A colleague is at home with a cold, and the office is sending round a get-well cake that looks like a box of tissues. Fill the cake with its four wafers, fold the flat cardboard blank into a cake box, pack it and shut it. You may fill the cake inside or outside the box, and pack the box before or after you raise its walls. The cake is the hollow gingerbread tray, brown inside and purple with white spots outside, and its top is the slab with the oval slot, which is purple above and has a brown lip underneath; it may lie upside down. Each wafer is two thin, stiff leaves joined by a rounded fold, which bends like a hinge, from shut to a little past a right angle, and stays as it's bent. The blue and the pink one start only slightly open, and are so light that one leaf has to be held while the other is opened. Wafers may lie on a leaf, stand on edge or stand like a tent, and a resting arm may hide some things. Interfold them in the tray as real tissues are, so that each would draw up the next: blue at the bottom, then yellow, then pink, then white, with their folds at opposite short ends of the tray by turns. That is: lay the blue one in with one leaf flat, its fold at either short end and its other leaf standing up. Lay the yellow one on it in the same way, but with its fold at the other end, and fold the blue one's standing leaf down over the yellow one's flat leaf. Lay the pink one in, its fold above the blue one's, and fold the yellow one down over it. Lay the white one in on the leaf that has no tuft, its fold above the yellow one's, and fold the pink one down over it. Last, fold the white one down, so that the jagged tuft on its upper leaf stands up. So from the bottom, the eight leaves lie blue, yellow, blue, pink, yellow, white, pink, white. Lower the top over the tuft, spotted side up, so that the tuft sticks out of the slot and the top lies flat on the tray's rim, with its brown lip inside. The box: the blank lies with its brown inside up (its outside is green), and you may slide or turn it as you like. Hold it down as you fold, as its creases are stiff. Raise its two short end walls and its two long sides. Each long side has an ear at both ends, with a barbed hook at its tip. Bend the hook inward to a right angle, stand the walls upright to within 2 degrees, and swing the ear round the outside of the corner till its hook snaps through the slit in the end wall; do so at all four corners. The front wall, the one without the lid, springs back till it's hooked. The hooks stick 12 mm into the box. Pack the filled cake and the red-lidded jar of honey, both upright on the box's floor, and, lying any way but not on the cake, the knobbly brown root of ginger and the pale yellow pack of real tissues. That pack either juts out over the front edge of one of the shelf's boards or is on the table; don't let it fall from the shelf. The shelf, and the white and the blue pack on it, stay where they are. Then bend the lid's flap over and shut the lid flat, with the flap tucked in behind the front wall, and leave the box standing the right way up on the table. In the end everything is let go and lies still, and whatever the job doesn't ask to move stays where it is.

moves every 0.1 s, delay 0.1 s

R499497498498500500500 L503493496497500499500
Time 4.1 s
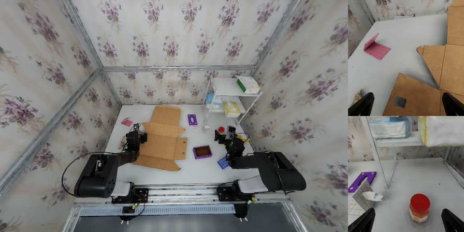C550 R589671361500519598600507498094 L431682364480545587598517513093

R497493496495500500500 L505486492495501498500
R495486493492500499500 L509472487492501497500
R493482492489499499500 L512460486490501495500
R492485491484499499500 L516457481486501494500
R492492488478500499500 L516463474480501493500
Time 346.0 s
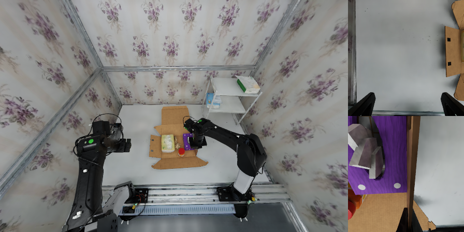C550 R538680331507600493600493503003 L425651322498590543600502501090

R498500516508503501497
R497500516508502501497
R497500516508502501497
R497500516508502501497
R497500516508502501497
R498500516508502501497
R497500516508502501497
R498500515507502500497
R498500515507501500497
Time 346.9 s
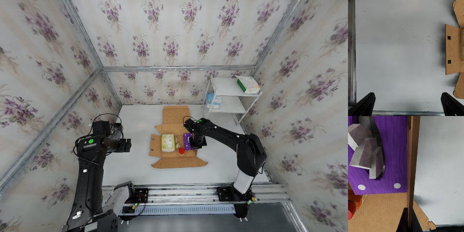C550 R538680331507600493600493501003 L425651322498590543600502501090

R498500515507500500497
R498500515507500501497
R498500515507500501497
R498500515507500501497
R498500515507500500497
R498500515507500501497
R498500515507500501497
R498500514507500500497
R499500507504500500497 L504505503499501495491
R500500500500500500497 L508510506497502491491
L515518511495504484482
L519524514493505479482
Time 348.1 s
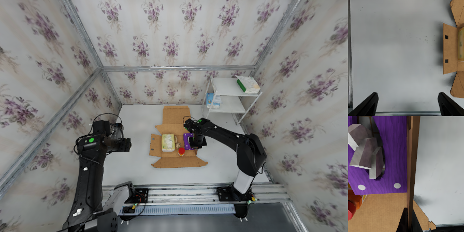C550 R538680331507600493600493501003 L427653324505591541600495500075

L522526515493506476482
L524528515493506475482
L526529515493507474482
L527529514493508474482
L527528514493508474482
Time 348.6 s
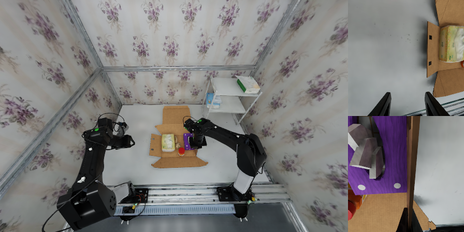C550 R538680331507600493600493501003 L434662330531590531595468499043

L528527512493508473489
L528527512493507473500
L528527511493507472500
L527525511494507472500
L528523510494507472500
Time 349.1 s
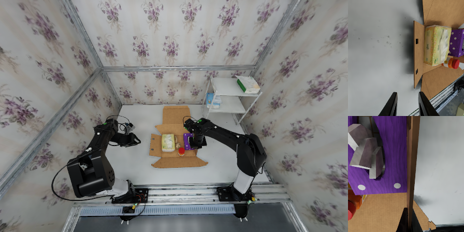C550 R538680331507600493600493501003 L442672337559579518580441498029

L526519509495506475500
L524514510497506476500
L521509510498505480500
L519507508499505481500
L516504503498504485500
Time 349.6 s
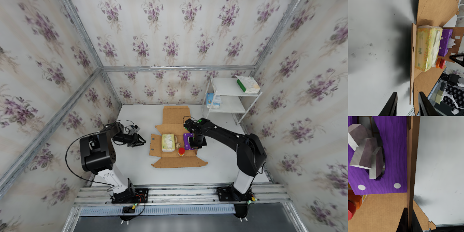C550 R538680331507600493600493501003 L450682342579561509561421501029

L514502500498503487500
L512499497498502490500
L511498495497502491500
L510498494497502493500
L508499493496502494500
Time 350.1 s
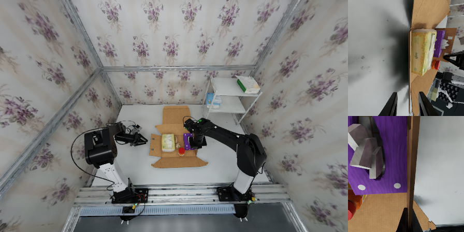C550 R538680331507600493600493501003 L452683344584554508555416498029

L508499492496501494500
L507499492496501495500
L507499492496501495500
L507499492496501495500
L507499492496501495500
L507499492496501495500
L507499492496501495500
L507500492496501495500
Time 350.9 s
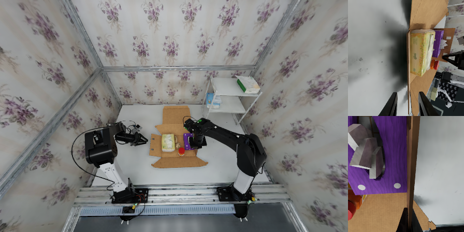C550 R538680331507600493600493501003 L452683344584553508554416498029

L506500492496501496500
L504500493496501497500
L503500494497501498500
L503500494497501498500
L503500496
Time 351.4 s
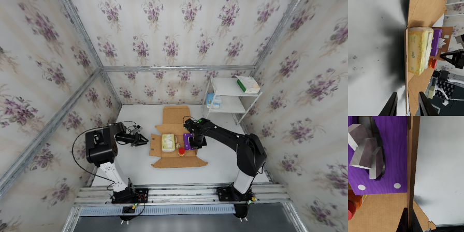C550 R538680331507600493600493501003 L453683343585552506552414500029

L502501496
L502501496
L502500497
L502500497
L502500497
L502500497
L502500497
L502500497
L502500497
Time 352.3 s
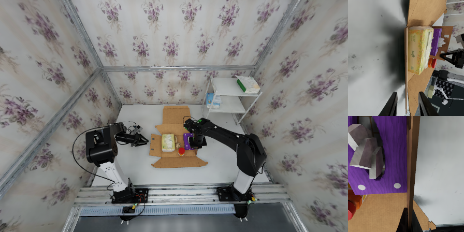C550 R538680331507600493600493501003 L453683343586551506551414500029

L501500498
hold
hold
hold
hold
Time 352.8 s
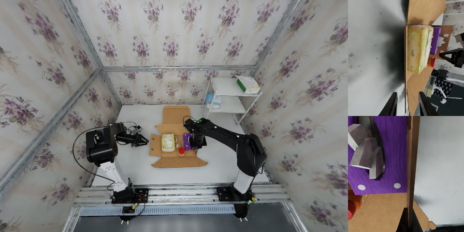C550 R538680331507600493600493501003 L454683342586550505551414501029

L505505501500501498500
L509510504500502496500
L516514504500503496500
L520514505501502498500
L521512506503501499500
L520512504
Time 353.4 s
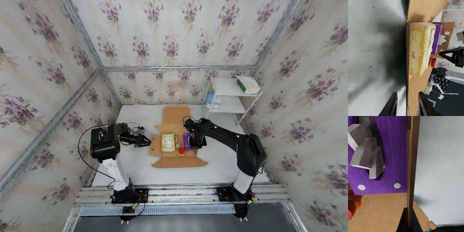C550 R538680331507600493600493501003 L459686343588547500547412500029

L514510504
L509507504501497500500
L504504505502497501500
L501502504502497501500
L500500503
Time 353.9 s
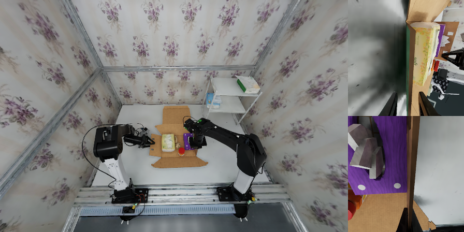C550 R538680331507600493600493501003 L464690343588547500547412500029

L500498502
L500498502
L500497501
L500497501
L500497501
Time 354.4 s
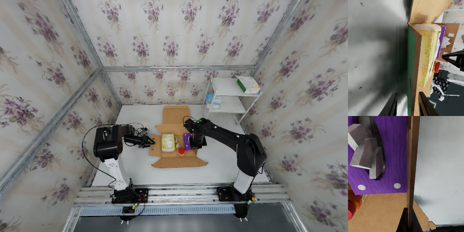C550 R538680331507600493600493501003 L464690343588547501547412501029

L500497501
L500497501
L500497501
L500496502
L500497501
L500498500
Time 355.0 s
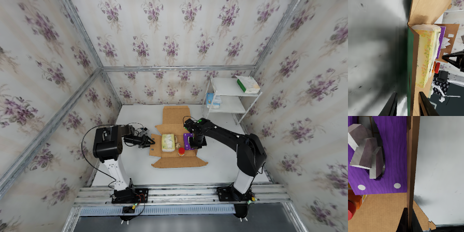C550 R538680331507600493600493501003 L464690343588547502547412500029

hold
L500498501
L500498501501500500471
L500498501501500500471
L500498501501500500490
